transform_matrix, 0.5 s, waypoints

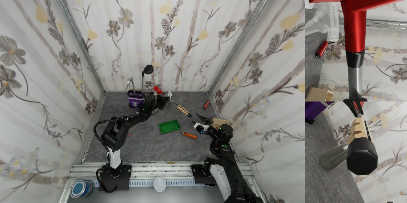R 273 -234 233, 81 58 -11, 40 -41 82, 53. L 437 -55 252, 58 -80 -14, 10 -10 99, 10. Camera -112 73 897, 63 -2 -78, -1 -100 1
right matrix: -0.428 0.402 0.809 0.273 0.709 -0.406 0.577 -0.234 0.561 0.820 -0.111 0.233; gripper: 0.053
left matrix: 0.810 0.097 0.578 0.437 0.586 -0.101 -0.804 -0.055 -0.020 0.990 -0.139 0.252; gripper: 0.010

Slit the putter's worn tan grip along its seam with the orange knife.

right matrix: -0.180 0.707 0.684 0.278 0.703 -0.394 0.592 -0.251 0.688 0.588 -0.426 0.156; gripper: 0.054
left matrix: 0.781 0.097 0.617 0.441 0.624 -0.092 -0.776 -0.051 -0.019 0.991 -0.132 0.253; gripper: 0.000
